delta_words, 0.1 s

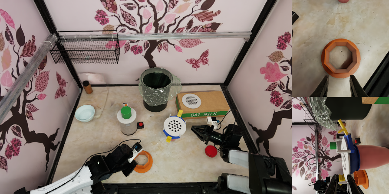R 248 744 408, -85 10 51, 9 99 -4, 14. L -69 809 264, 46 80 39, 65 0 -76, 36. Camera 905, -1 76 65, 100 1 0

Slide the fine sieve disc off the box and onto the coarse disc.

R right 14 down 12 away 15 tipnear 8 cw 7 tipright 1 close 1 L right 0 tipaway 0 close 1
